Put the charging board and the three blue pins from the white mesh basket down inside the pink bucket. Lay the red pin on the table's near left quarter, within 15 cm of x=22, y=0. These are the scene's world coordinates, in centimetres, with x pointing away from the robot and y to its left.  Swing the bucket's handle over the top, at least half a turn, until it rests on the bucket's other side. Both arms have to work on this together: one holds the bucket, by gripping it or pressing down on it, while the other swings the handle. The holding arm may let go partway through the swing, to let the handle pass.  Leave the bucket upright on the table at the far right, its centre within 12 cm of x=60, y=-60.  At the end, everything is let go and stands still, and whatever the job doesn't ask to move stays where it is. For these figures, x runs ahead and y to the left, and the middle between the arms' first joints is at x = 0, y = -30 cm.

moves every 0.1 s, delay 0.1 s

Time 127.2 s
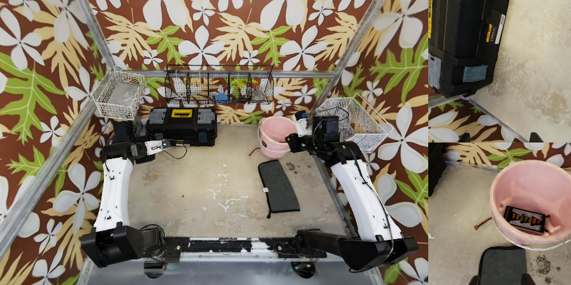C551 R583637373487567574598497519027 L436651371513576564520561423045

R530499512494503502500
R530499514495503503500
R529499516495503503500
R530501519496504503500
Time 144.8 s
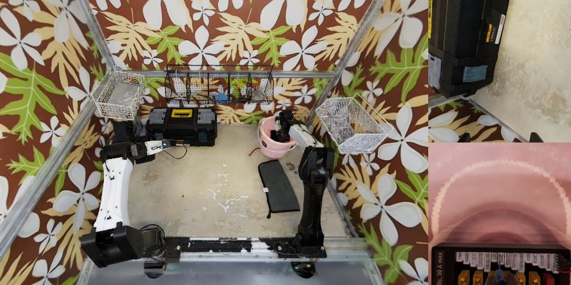C551 R595701423500592540600500498010 L436651371513576564520561423045

R500499499500500500522
hold
R501498500
R501498500
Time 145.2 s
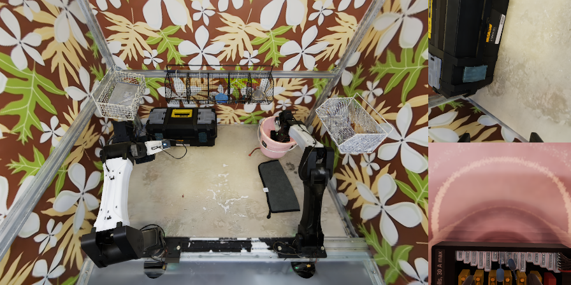C551 R594702422500592540600500499035 L436651371513576564520561423045

R501494501
R501490501
R501479502502500500500
R501467504503500500500
R501456505505500500500
R501450504507500500500
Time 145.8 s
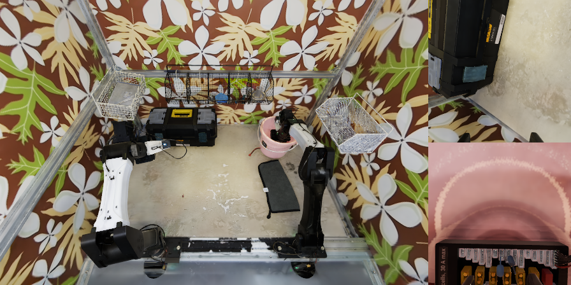C551 R594699423500592540600500499035 L436651371513576564520561423045

R501449500507500500500
R501444498508500500500
R501435499511500500500
R502430499513500500500
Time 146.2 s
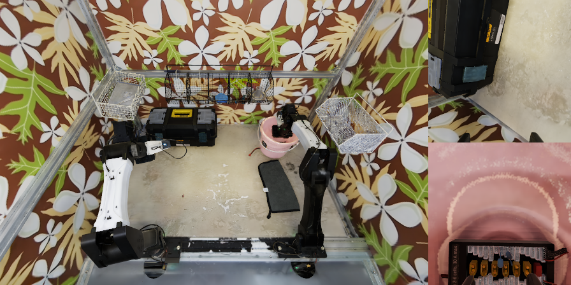C551 R594690423500590543600500499035 L436651371513576564520561423045

R502430497513500499500
R502431497513500499500
R502433496513500499500
R502434495513500499500
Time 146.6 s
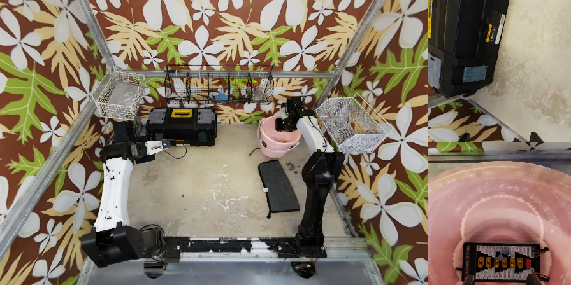C551 R595674423500585552600500498035 L436651371513576564520561423045

R503434494514500499500
R503432494514500499500
R506434494514500499500
R509437494514500499500
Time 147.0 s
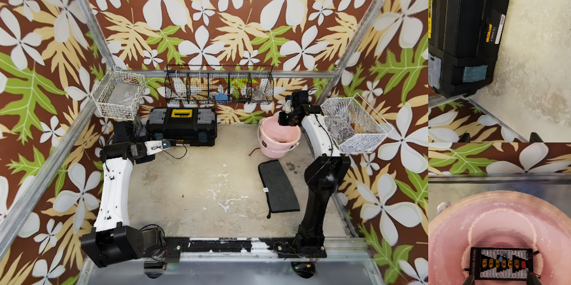C551 R595660423500580561600501498035 L436651371513576564520561423045

R516445492512500499500
R520450491511500499500
R531455491511501499500
R535459490511501499500
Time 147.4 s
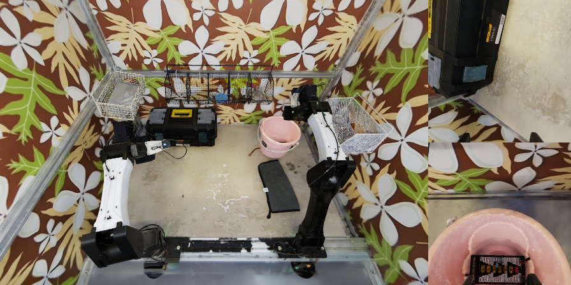C551 R598649422502574567600500497035 L436651371513576564520561423045

R539464490510500499500
R540471492510500499500
R541476494509499499500
R541479494509499499500
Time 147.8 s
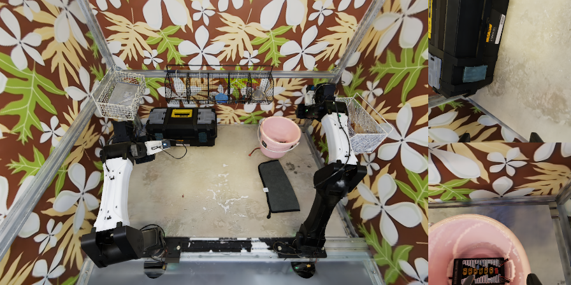C551 R611644419505571571600501493035 L436651371513576564520561423045

R541476495510498499500
R540475494510498499500
R540473495511498498500
R539473495511498498500
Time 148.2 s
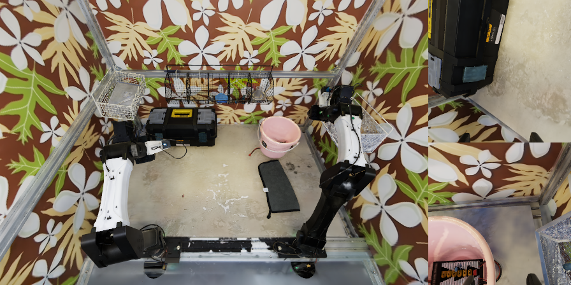C551 R626643417506569572599502490035 L436651371513576564520561423045

R537475496510498498500
R536477497509497498500
R523479499508496498500
R519489502506495498500
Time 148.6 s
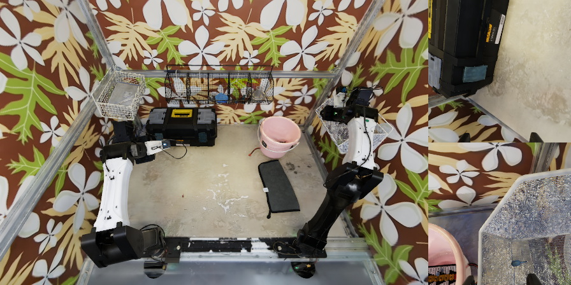C551 R639640414508565576599502488035 L436651371513576564520561423045

R515501503504494499500
R512502505503495499500
R512506505502495499500
R509510506501495499500
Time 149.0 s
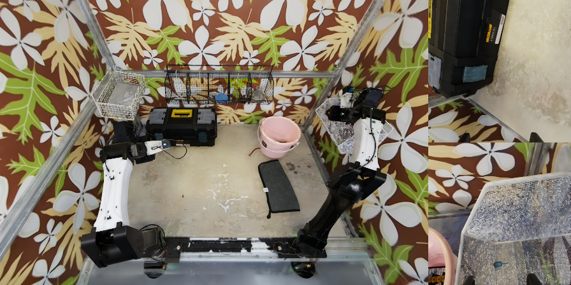C551 R644640414506563577599503490035 L436651371513576564520561423045

R506510506501494498500
R506509505501495498500
R506507504501496499500
R506507505501496499500
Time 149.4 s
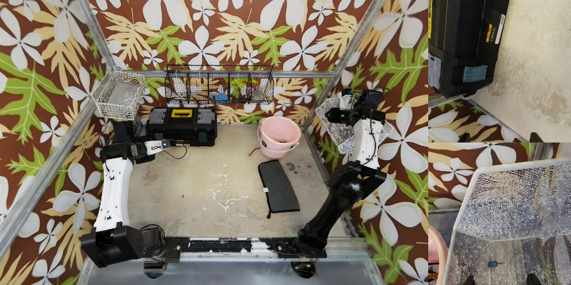C551 R645643414504564576600502493035 L436651371513576564520561423045

R506508505501496499500
R505509505501496499500
R504508504501496499500
R504505504501497499500
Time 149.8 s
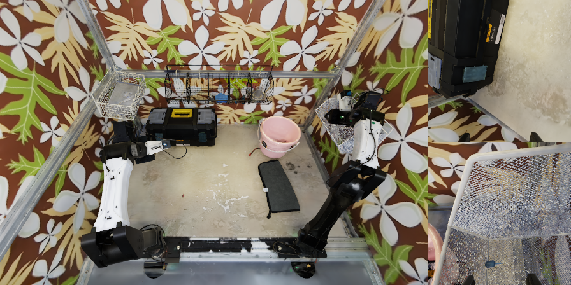C551 R645645414502565576600502495035 L436651371513576564520561423045

R504502504502497499500
R505501504502498499500
R505500503502498499500
R504501503
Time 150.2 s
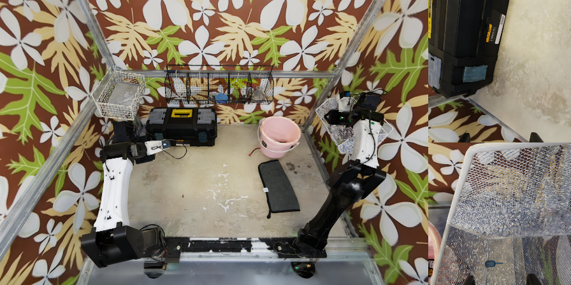C551 R645646414502566576600502496035 L436651371513576564520561423045

R504500503
R504501503
R502501502
hold
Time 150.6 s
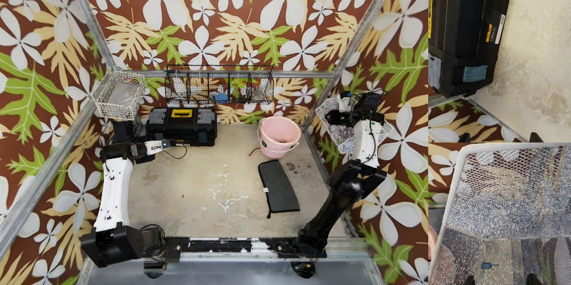C551 R646647415501565576600501497035 L436651371513576564520561423045

R499498501
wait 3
R499500502501499501500
R499500504501497501500
R498502509502494500500
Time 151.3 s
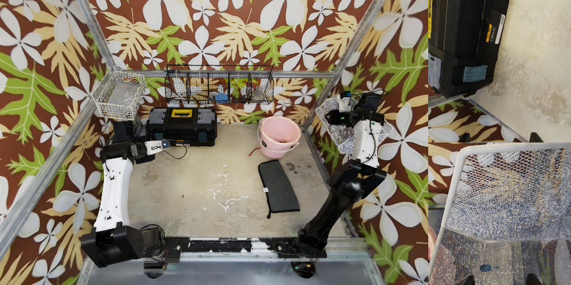C551 R646647415500564577600501499035 L436651371513576564520561423045

R498504512502492500500
R498501510502493500500
R498499507502493500500
R497499504501494500500
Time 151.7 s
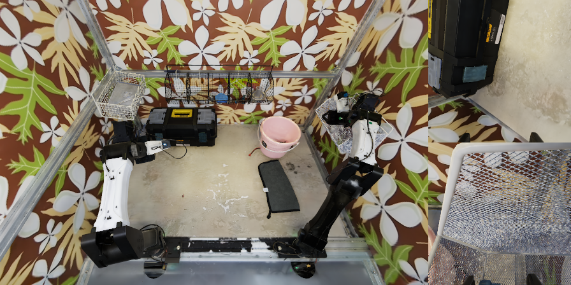C551 R646650419495563577600502505035 L436651371513576564520561423045

R497499502500495500500
R498503500498495500500
R498506498497495500500
R498506496496496500500
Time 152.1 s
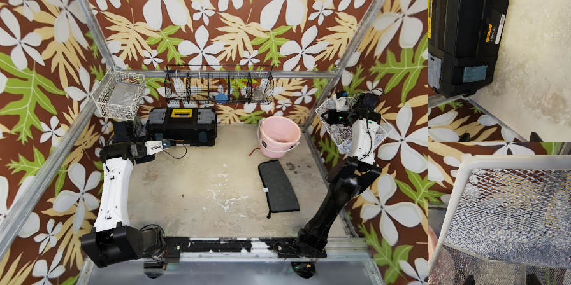C551 R646650421491562578599501510035 L436651371513576564520561423045

R498506495496497501500
R498504496497498501500
R498502496
R499501496
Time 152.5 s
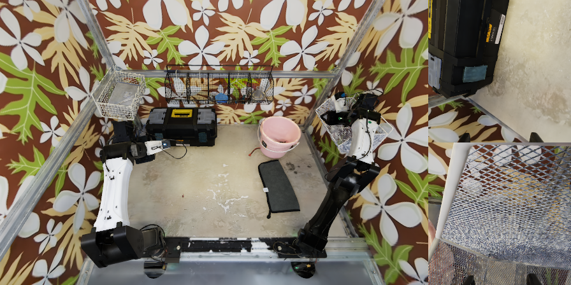C551 R645652421489564576599501513035 L436651371513576564520561423045

R499500496
R500500496
R499500497
R500499497
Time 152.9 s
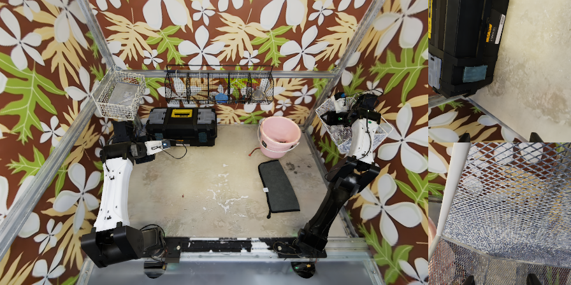C551 R645652420489565575599502514035 L436651371513576564520561423045

R499499498
R500499499
hold
hold
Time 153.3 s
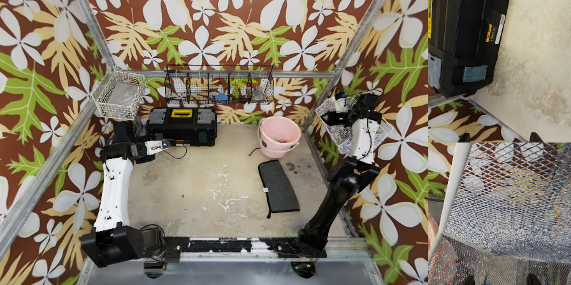C551 R645652420488565575599502514035 L436651371513576564520561423045

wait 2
R500502501
R500503501
R500505501500500499494
R500507501500500500494
R500506500500500499490
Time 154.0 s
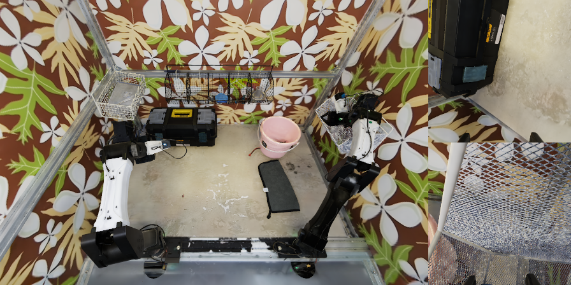C551 R645653420488565575599503514032 L436651371513576564520561423045

R500505500500500499493
R501505498499501499492
R501506496498502499495
R501506495498502499478
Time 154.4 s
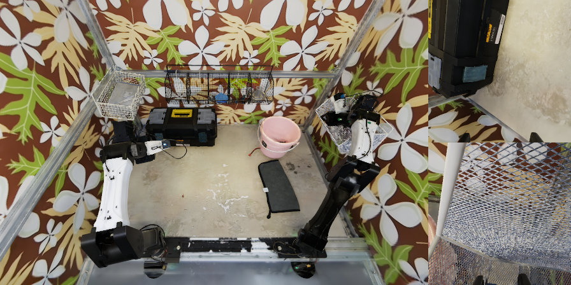C551 R645653421486563576599503516021 L436651371513576564520561423045

R502506495497502499481
R502508494496503499492
R499508495496502499500
R499505497
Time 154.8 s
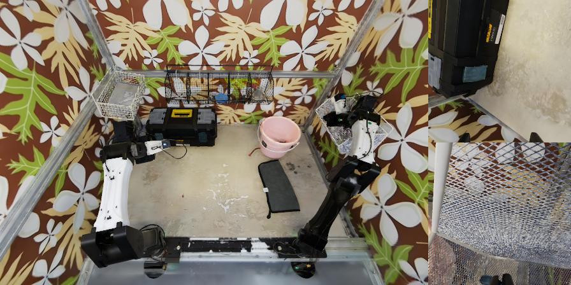C551 R646654421487564576599503515000 L436651371513576564520561423045

R499503497
R500503496
R500503496
R500502496
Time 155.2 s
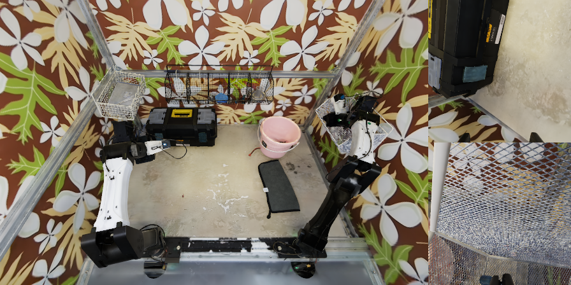C551 R646654421488564576599501514000 L436651371513576564520561423045

R499502497
R499502498
R498502498
R499501498
R499501498
R499502498
R499502499
R499499499
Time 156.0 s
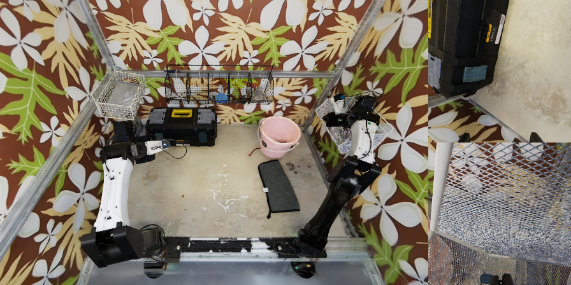C551 R646654420489564576599501514000 L436651371513576564520561423045

R499497499
R500491498501501501535
R501486500502502501535
R503481501504509501523
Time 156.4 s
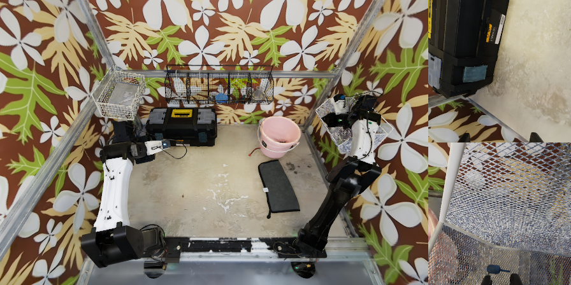C551 R645653418489567574599502513022 L436651371513576564520561423045

R502477502505514503500
R504474503506518503500
R505471504507520503500
R506471507509516501500
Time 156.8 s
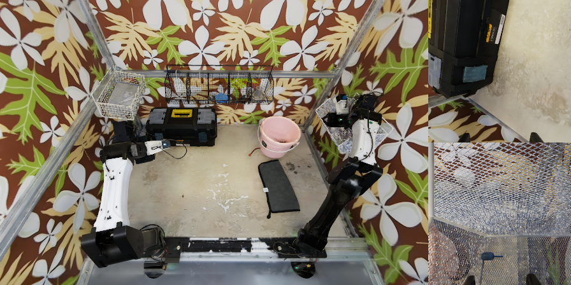C551 R646653416497570571600505500035 L436651371513576564520561423045

R506471508511512500500
R506473510512505499500
R505474511512501498500
R504475513512498497500
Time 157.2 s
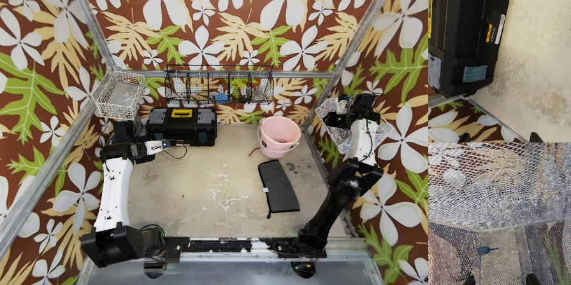C551 R646653414502571570599508489035 L436651371513576564520561423045

R503476513512497497500
R502476514512497497500
R501476514512497497500
R501476514512497497500
R501476514512497497500
R501475514512497497500
R502476513512497497500
R503478512511498497500
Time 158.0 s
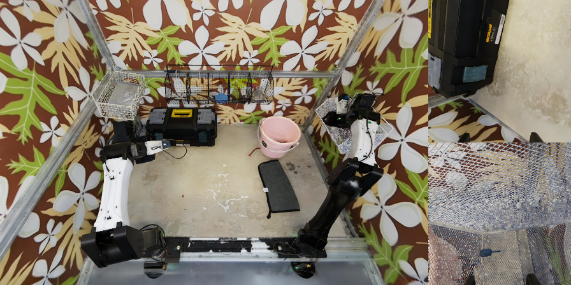C551 R646652415501570571599508490035 L436651371513576564520561423045

R503481509509499497500
R503485506507500497500
R503489503505500498500
R502494501
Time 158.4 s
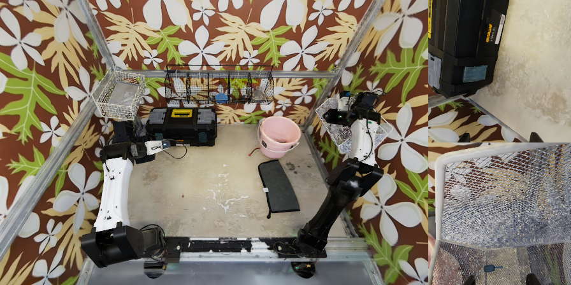C551 R646647418501564577599507492035 L436651371513576564520561423045

R502500500
R502504499
R501505499
R500504499
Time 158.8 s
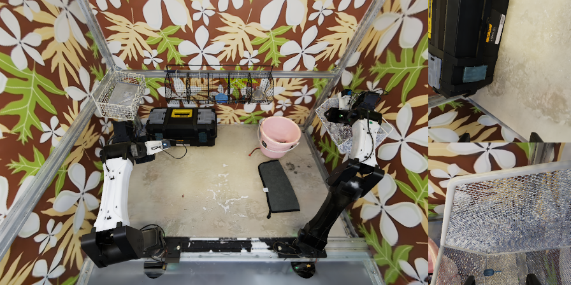C551 R646645418502562578600506492035 L436651371513576564520561423045

R500504499
R500504499
R500504499
R500504499
R500504499
R500504499
R500503499
R500503500
hold
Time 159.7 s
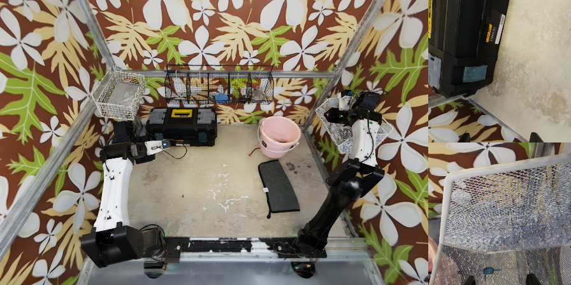C551 R646646418502563578599507492035 L436651371513576564520561423045

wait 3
R500502503500499500500
R500504505500498500500
R499507511500494500500
R499510515500492500500
R499511515500492500500
R498514510498493500500
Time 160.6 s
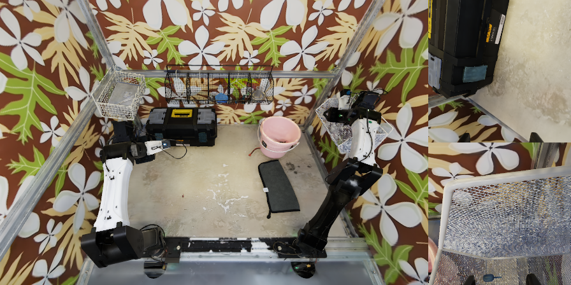C551 R646647420499563578600506496035 L436651371513576564520561423045

R497512507498493500500
R498508506500494500500
R498509505499495500500
R499511504498496500500
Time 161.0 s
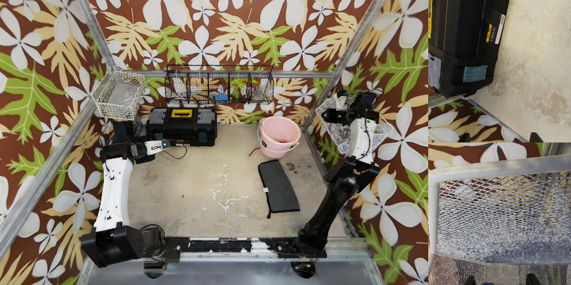C551 R646650422496564577600506501035 L436651371513576564520561423045

R499513504498497501500
R499513504498497501500
R499512503498497501500
R500511503498497501500
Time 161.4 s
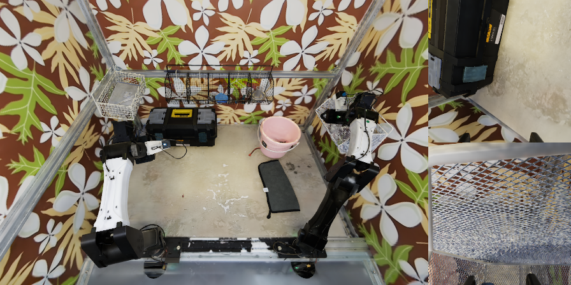C551 R646651422494565576600506502035 L436651371513576564520561423045

R500511503498497501500
R500508504
R500505504
R499504504
